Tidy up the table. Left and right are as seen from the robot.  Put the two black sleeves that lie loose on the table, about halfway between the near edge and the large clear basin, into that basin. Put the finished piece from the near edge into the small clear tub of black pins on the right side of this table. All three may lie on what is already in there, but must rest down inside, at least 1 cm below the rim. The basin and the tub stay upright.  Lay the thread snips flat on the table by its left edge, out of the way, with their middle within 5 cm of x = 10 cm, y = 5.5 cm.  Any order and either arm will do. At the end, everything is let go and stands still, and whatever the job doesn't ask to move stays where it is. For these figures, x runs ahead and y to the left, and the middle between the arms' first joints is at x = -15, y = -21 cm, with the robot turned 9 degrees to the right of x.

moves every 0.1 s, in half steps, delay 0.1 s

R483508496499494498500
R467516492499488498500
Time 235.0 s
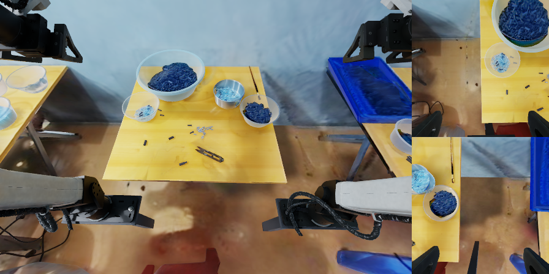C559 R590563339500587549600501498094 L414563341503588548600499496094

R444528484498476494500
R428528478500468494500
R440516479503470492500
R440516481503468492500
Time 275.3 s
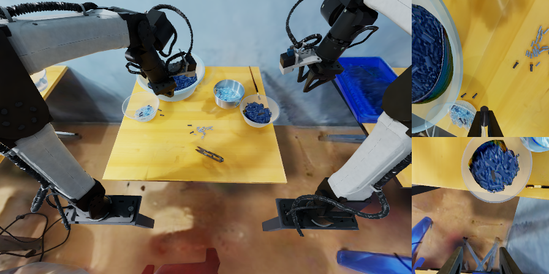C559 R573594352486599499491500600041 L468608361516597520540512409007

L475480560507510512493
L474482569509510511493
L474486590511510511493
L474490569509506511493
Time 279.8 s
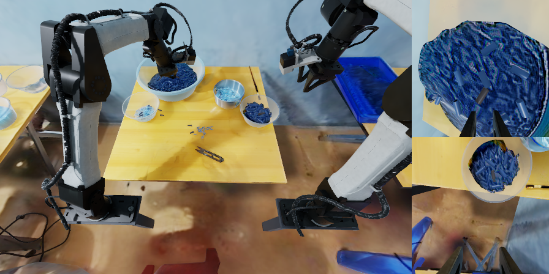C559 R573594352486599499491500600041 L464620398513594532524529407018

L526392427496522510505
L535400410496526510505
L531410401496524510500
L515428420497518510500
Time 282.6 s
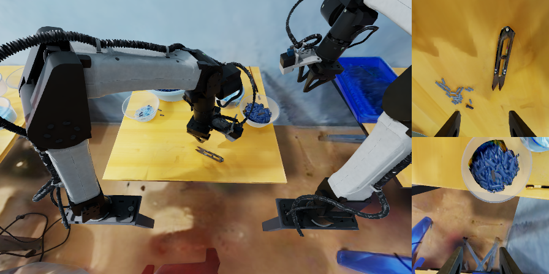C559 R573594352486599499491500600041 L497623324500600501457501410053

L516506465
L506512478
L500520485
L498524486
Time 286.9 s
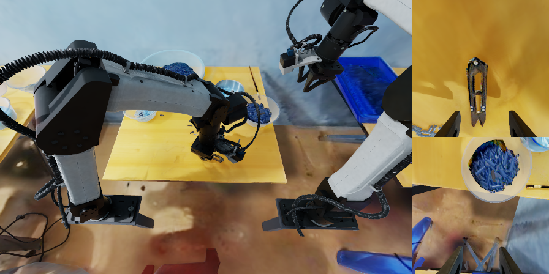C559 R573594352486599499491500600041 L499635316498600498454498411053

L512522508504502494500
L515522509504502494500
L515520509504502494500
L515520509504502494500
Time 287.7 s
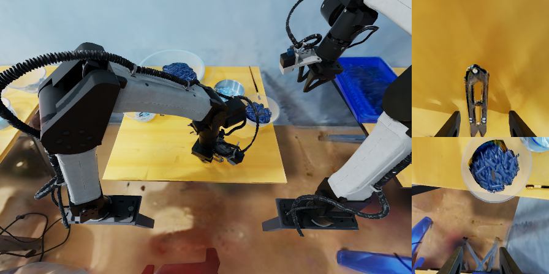C559 R573594352486599499491500600041 L499638316499600498454498411053

L512508508504502494500
L512506508504502494500
L512506508
L512506508
L512506508
L512504508
L512506508
L512506508
L512506508
L512504508503502497460
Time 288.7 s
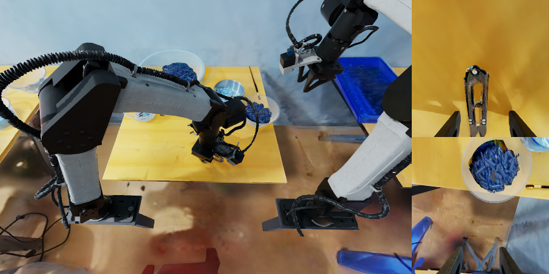C559 R573594352486599499491500600041 L499639315499600498454498411053

L512504508503502497460
L509504507503502497475
L509504507503502497490
L509504507503502497490
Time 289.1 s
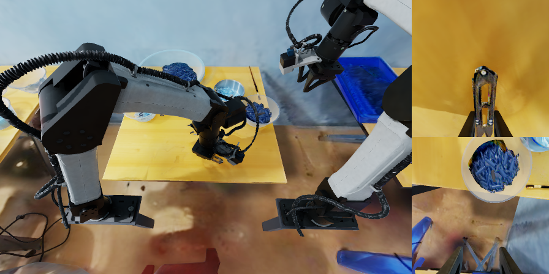C559 R573594352486599499491500600041 L500639316499600499454498411020

L509504507503502497491
L505486507
L501470508
L471442510503496497490
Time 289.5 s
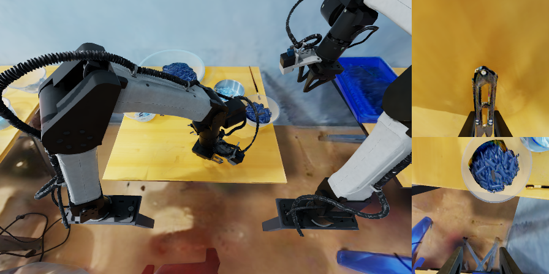C559 R573594352486599499491500600041 L500639316499600499454499411020

L442414511503490497490
L417408508503486497490
L398418509502484499490
L392440505499484503490
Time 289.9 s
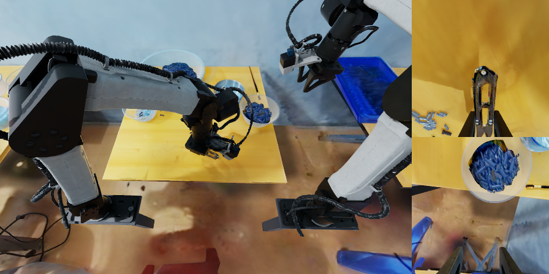C559 R573594352486599499491500600041 L492629318503600501460502409020

L419464498498492505490
L421472498498492505490
L418472499501492502490
L399470502500488500490
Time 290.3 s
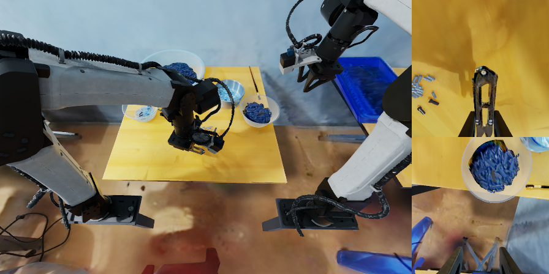C559 R573594352486599499491500600041 L480628318500600499465499406020

L424468503502492499490
L427472502502494499490
L422480499500494500490
L402484497501490502490
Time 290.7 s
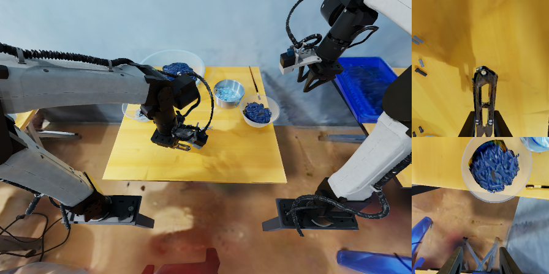C559 R573594352486599499491500600041 L469626319501600499472500404020

L425480501502492499490
L428482499502496499490
L424486499502496499490
L406490497501492502490
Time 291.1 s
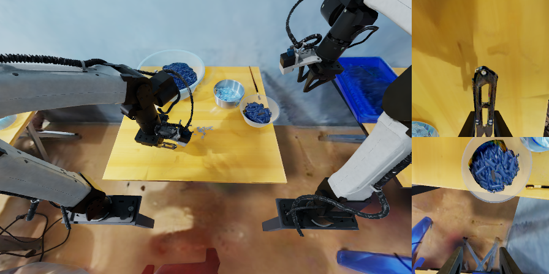C559 R573594352486599499491500600041 L457626320501600500478500402020

L428488499503494501490
L432494498503496501490
L425504496501496502490
L415510498501492502490
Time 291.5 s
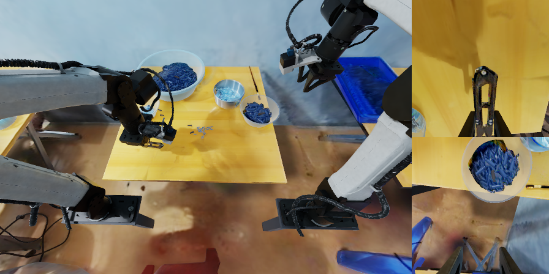C559 R573594352486599499491500600041 L445627320500600498485498401020

L437504504504496500490
L458510508508500499490
L468516511510500498490
L470520510510498498490
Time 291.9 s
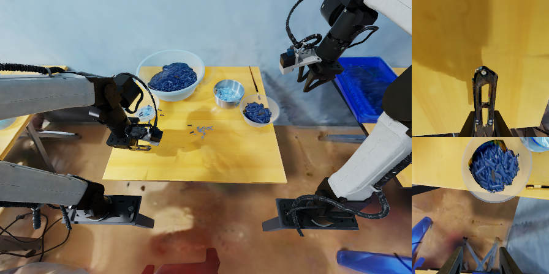C559 R573594352486599499491500600041 L436631319500600496490496401020

L473516513510496498490
L478512515510498498490
L486504514508498499490
L489506511506500500490
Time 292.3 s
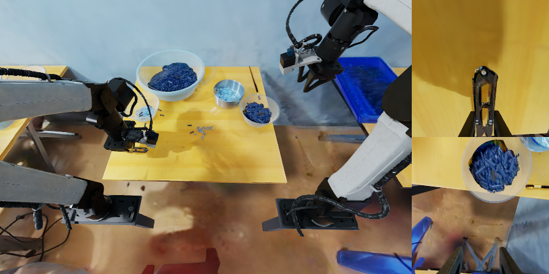C559 R573594352486599499491500600041 L433635320501600498493498400020

L494508507
L493514503
L493510503
L492510506
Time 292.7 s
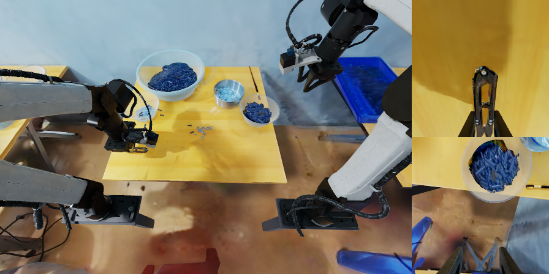C559 R573594352486599499491500600041 L433637320501600499493499400020

L492510506
L493508503
L493504503
L493500505
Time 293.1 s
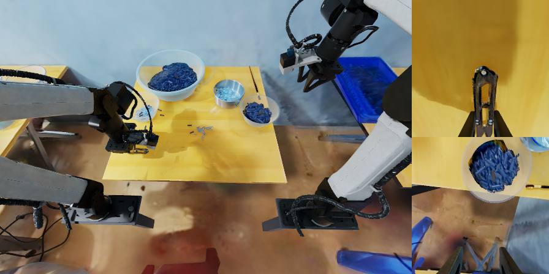C559 R573594352486599499491500600041 L432638320501600499493499400020

L495498504
L494498502
L494498500
L494498500
L494498500
L494498500
L494498500
L494498500
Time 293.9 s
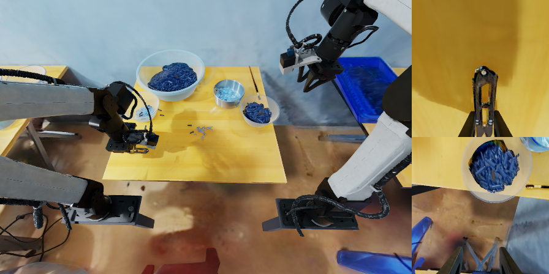C559 R573594352486599499491500600041 L432638321501600500493500400020

L496498500
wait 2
L499496503
L499496503
L499496503
L499496503
L499496503
L499496503
L499496503
L499496503503500501519
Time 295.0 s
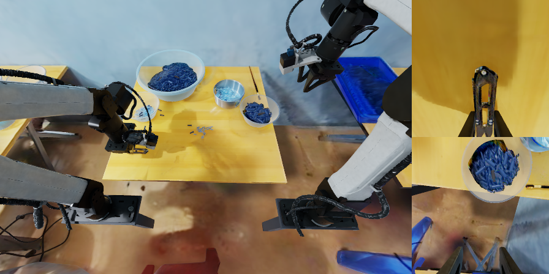C559 R573594352486599499491500600041 L432638321501600499493499400020

L499496503503500501519
L499496503503500501513
L499496503
L499496503
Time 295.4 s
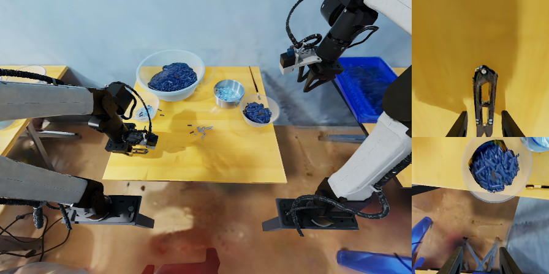C559 R573594352486599499491500600041 L432638321501600500493500400037

hold
L498486501
L497474499
L497440499500500500505
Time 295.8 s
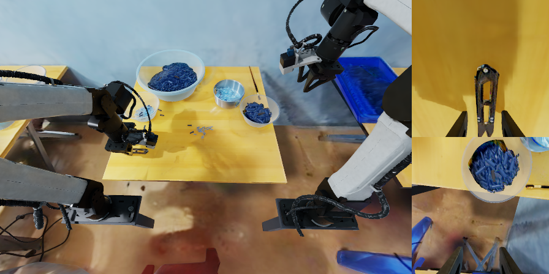C559 R573594352486599499491500600041 L432637321502600502493502400037

L498412496496500502505
L497386497496500502511
L495378489493498503509
L494392474488498503508
